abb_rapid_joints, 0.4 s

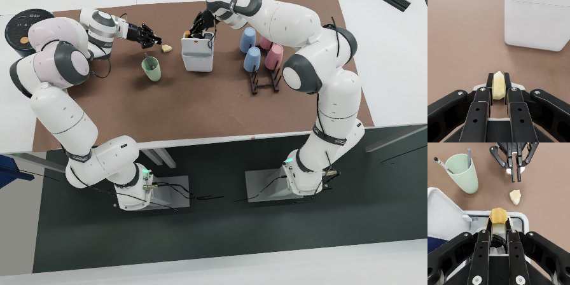R joints 31 25 -1 -97 56 134 -89, 581 76 162, 0 70 -71, 100 -7 -7, 21. L joints 22 31 -29 -106 -51 123 122, 636 241 71, 4 -82 -57, -100 -5 1, 16. Camera -221 28 1098, 29 -2 -96, -8 -100 -1
T_ROB_R: MoveAbsJ [30.9,24.7,-0.8,-97.1,56.3,133.6,-89.2], vmax, fine, tool0;
T_ROB_R: g_MoveTo 21.0;
T_ROB_L: MoveAbsJ [22.3,31.0,-28.5,-106.2,-51.2,122.7,121.8], vmax, fine, tool0;
T_ROB_L: g_MoveTo 15.6;

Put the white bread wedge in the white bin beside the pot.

T_ROB_R: MoveAbsJ [30.4,26.9,0.1,-97.2,58.0,135.2,-91.9], vmax, fine, tool0;
T_ROB_R: g_MoveTo 0.0;
T_ROB_L: g_MoveTo 15.8;
